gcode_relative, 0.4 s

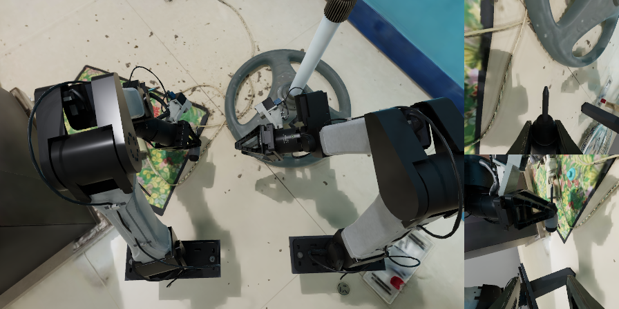R 252 19 210, -1 92 -39, 0 -39 -92, 47. L 290 145 140, -2 -62 -78, -13 -78 62, 25. Camera 60 64 859, 26 -3 -96, -4 -100 2

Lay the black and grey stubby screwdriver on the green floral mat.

T1 G91 G1 X-0.5 Y0.3 Z0.2 A0.1 B0.1 C0.1 S48.2
T2 G91 G1 X-3.2 Y39.8 Z-37.1 A15.6 B-0.9 C-1.7 S12.7
